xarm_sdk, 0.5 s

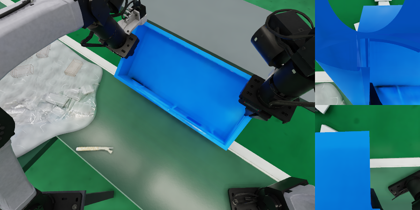R 209 -243 160, 2 -1 -100, -62 -78 0, 4. L 435 71 135, 31 -26 -91, -63 -78 1, 4. Camera 50 -3 557, 42 -2 -91, -3 -100 1
right.set_servo_cartesian([209.1, -242.9, 159.8, -179.8, -1.6, -38.6])
right.set_gripper_position(41)
left.set_servo_cartesian([435.2, 71.2, 135.4, 179.4, -24.2, -38.5])
left.set_gripper_position(40)

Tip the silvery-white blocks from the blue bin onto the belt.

right.set_servo_cartesian([120.4, -206.1, 124.6, -180.2, 19.9, -37.6])
right.set_gripper_position(0)
left.set_servo_cartesian([336.1, 116.3, 108.7, 179.4, -1.9, -37.3])
left.set_gripper_position(0)
